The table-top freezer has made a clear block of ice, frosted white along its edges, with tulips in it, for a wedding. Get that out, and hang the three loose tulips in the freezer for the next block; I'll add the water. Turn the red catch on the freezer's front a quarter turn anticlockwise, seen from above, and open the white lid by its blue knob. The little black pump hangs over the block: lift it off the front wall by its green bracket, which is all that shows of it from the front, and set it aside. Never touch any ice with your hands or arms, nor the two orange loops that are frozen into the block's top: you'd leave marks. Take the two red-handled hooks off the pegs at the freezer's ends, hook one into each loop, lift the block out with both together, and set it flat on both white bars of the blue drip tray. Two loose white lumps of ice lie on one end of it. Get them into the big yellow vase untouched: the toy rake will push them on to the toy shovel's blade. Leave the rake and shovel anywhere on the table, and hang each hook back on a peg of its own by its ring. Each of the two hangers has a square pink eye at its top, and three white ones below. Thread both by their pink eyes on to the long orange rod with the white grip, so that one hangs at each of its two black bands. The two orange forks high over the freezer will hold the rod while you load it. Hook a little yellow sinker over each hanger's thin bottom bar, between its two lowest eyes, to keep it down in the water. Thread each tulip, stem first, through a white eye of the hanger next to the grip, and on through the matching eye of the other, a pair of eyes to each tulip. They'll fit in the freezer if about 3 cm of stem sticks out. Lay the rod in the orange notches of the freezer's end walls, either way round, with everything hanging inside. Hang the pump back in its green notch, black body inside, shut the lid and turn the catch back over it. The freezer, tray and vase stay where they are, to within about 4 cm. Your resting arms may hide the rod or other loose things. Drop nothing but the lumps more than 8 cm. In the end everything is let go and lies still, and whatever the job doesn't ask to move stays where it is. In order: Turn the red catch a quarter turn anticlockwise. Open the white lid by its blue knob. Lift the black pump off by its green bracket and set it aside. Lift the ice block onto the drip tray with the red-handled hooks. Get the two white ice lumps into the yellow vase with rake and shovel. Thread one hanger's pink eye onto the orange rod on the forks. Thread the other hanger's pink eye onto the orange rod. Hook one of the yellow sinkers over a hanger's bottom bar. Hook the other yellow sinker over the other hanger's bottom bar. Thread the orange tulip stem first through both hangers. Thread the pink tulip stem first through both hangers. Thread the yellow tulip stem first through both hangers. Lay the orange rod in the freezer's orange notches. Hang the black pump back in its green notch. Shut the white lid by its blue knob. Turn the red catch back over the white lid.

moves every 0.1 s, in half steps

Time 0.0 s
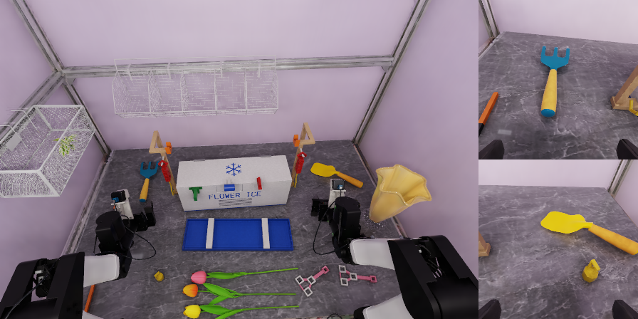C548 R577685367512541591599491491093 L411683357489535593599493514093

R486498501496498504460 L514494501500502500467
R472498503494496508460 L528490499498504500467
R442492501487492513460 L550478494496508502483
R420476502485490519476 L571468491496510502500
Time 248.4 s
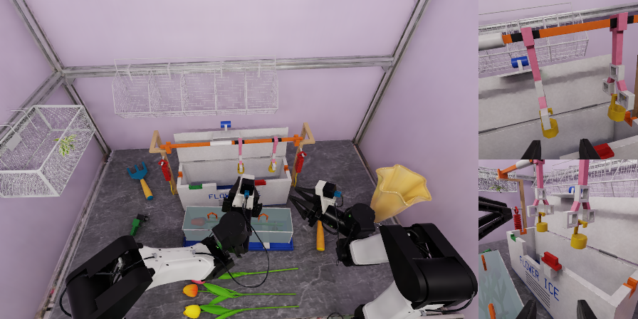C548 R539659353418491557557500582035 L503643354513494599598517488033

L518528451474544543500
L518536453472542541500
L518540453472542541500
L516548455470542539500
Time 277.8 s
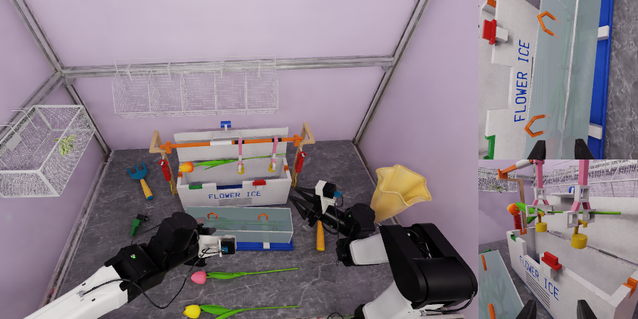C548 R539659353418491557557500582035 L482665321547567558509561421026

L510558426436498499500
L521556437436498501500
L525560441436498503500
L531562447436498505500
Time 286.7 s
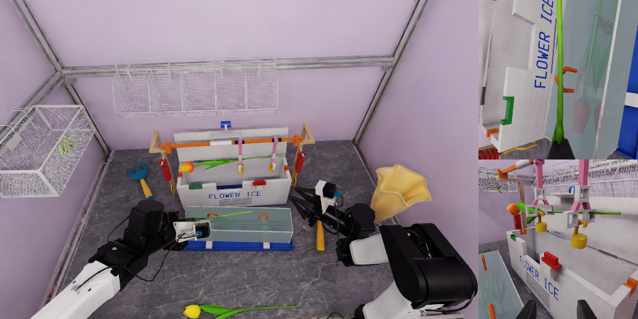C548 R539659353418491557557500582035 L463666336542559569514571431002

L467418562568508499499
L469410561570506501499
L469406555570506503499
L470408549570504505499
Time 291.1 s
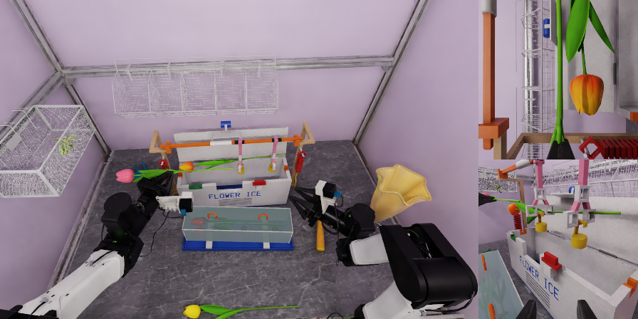C548 R539659353418491557557500582035 L449641359535500594500600500002

L505510510
L505514514502498502499
L507516516
L505514516
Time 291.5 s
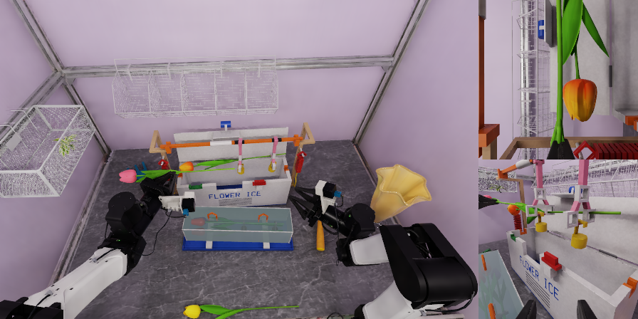C548 R539659353418491557557500582035 L451643361535501594500600499002

L505508514
L503508516506498502499
L503504512506498502499
L501500510506500502499
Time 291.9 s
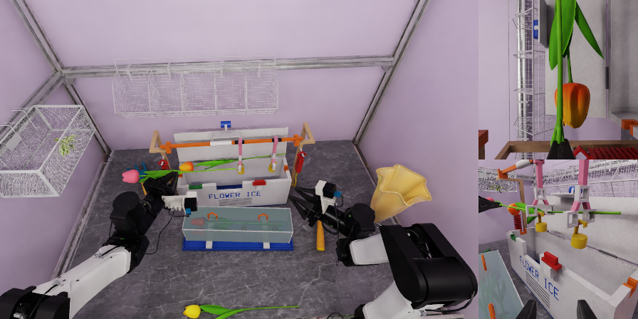C548 R539659353418491557557500582035 L451645362535502594500600498002

L500496506506500502499
L500496504506500502499
L500500504
L500500504
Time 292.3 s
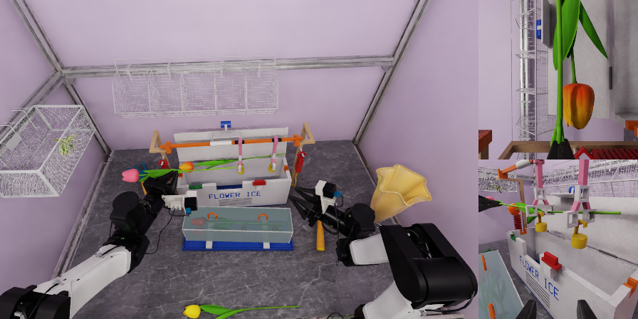C548 R539659353418491557557500582035 L451644362535500594500600500002

L500502504
hold
hold
hold
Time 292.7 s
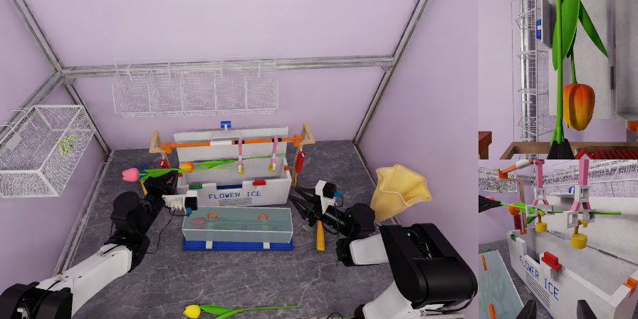C548 R539659353418491557557500582035 L451644363535499594499600501002

hold
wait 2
L504504500
L506506500
L512506501
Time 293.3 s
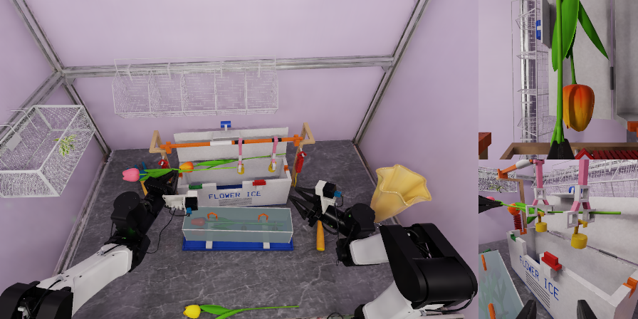C548 R539659353418491557557500582035 L452644363535499594499600501002

L516504501
L514502499
L512498501
L512496503
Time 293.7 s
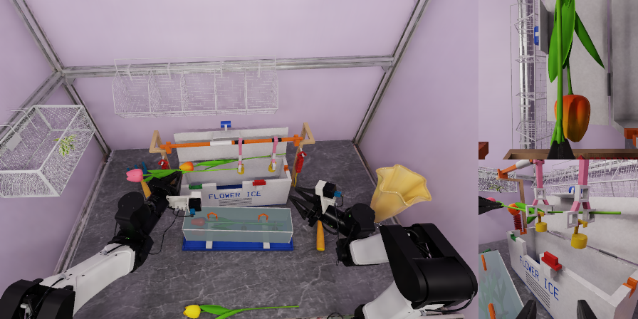C548 R539659353418491557557500582035 L454645363535500594498600501002

L512498503
L512496503
L510494502
L506494502
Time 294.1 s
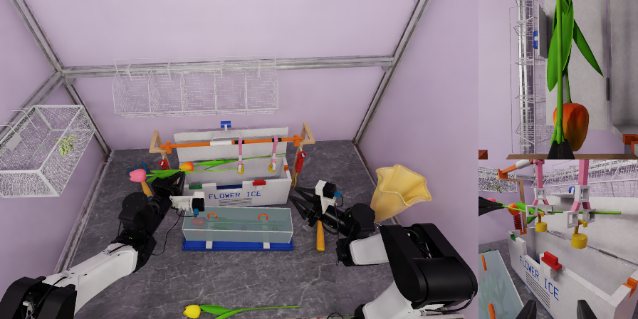C548 R539659353418491557557500582035 L456645363535500594498600501002

L502494502
L500494502
L500496502
L500494502
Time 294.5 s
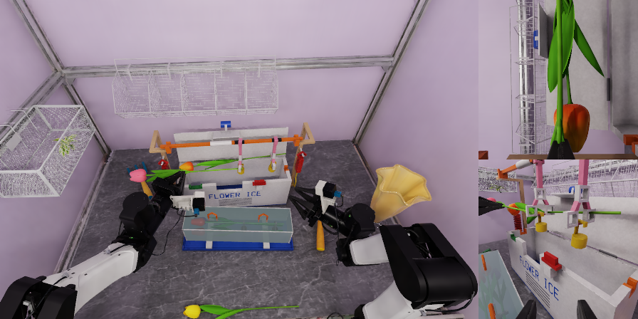C548 R539659353418491557557500582035 L456645363535500594498600501002

L502496502
hold
hold
hold
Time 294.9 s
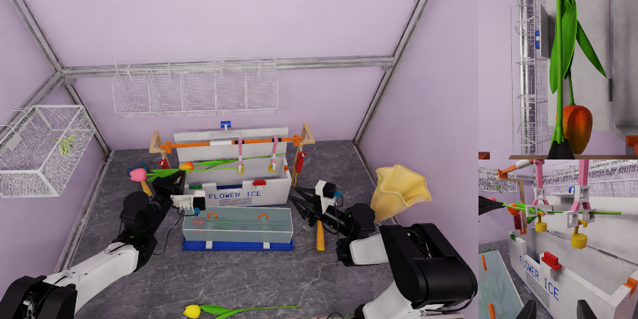C548 R539659353418491557557500582035 L457645363535499594498600501002

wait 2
L504500500
L510500500
L526500501
L536498504
L544498504
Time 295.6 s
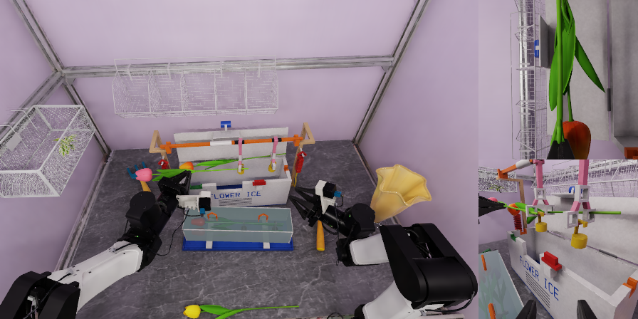C548 R539659353418491557557500582035 L461645363536500593498600501002

L546498506498498500499
L544498506
L540498508
L526504507496494500499
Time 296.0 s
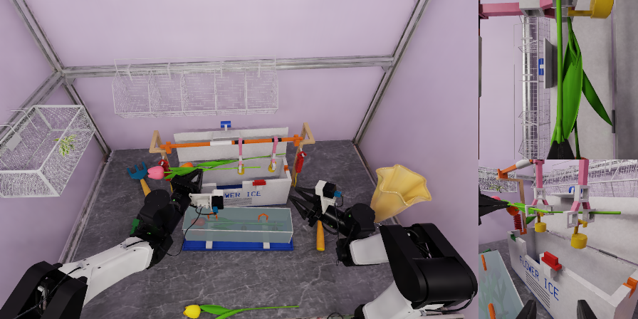C548 R539659353418491557557500582035 L470643364537499593499600502002

L520508507496494502499
L516510505496496502499
L516510505
L516510503
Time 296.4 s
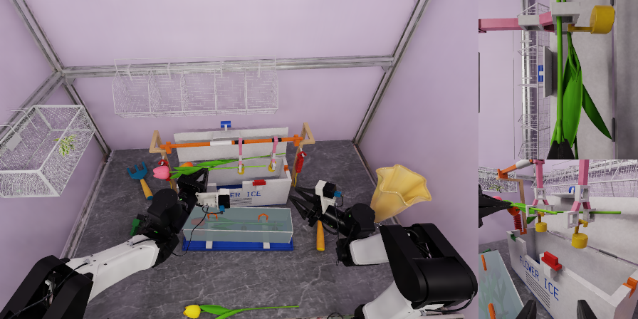C548 R539659353418491557557500582035 L474643364536499593499600501002

L514508503
L514508503
L514508503
L512508503
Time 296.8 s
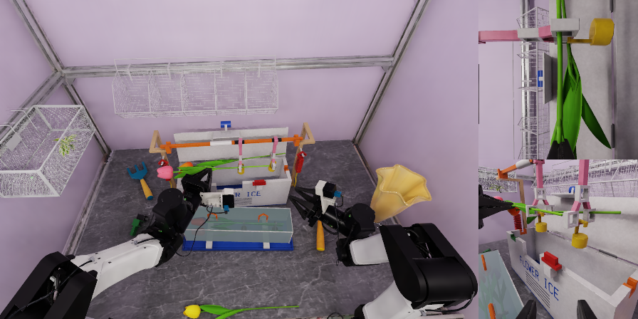C548 R539659353418491557557500582035 L477644365536499593499600501002

L508508502
L502506502
L500508502
L498508502
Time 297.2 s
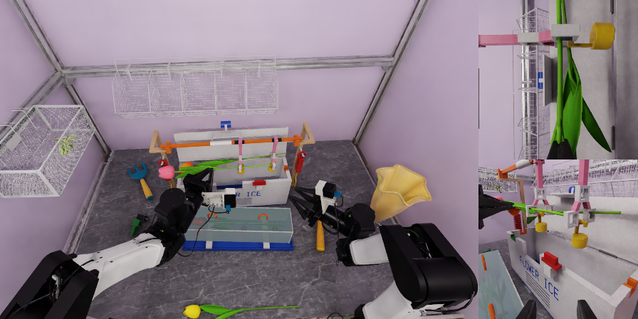C548 R539659353418491557557500582035 L477644365535499594499600501002

L500508502
L500508502
L500508502
L500508500
L498508500
L498506500
hold
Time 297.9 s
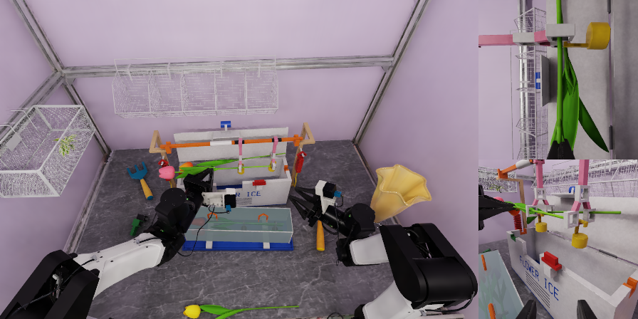C548 R539659353418491557557500582035 L477644365535500594498600500002

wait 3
L504500500
L508500502
L514500503
L520498503
L518496501
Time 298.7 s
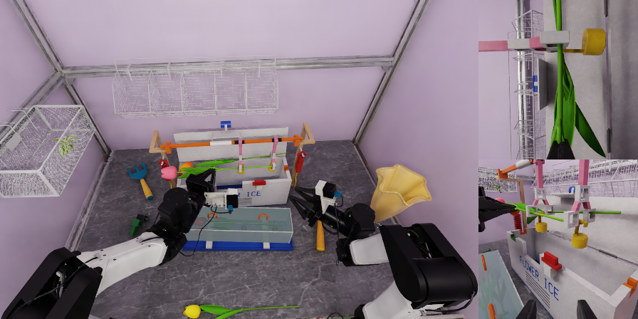C548 R539659353418491557557500582035 L479645365536501593498600500002

L516494501
L514496503
L514496503
L516496503
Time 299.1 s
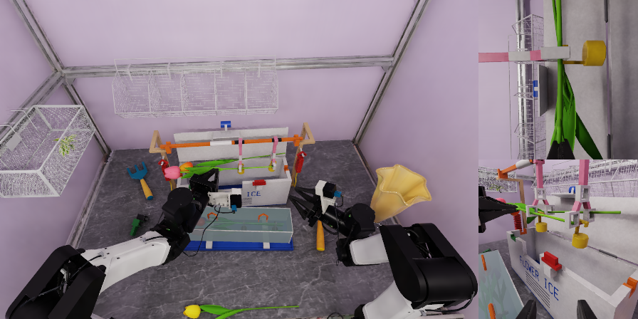C548 R539659353418491557557500582035 L482645365536501593498600499002

L514496503
L510496502
L504496500
L502496500
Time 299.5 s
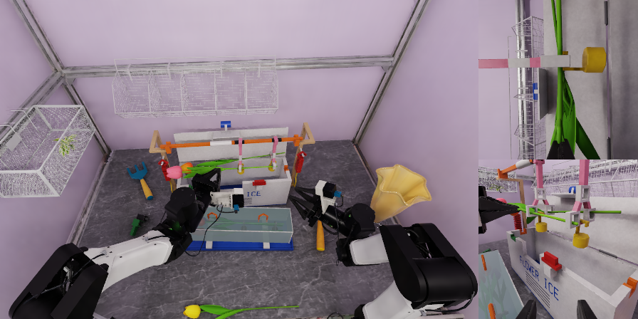C548 R539659353418491557557500582035 L483645366535501594498600499002

L502496500
L502496500
L502496500
L502496500
hold
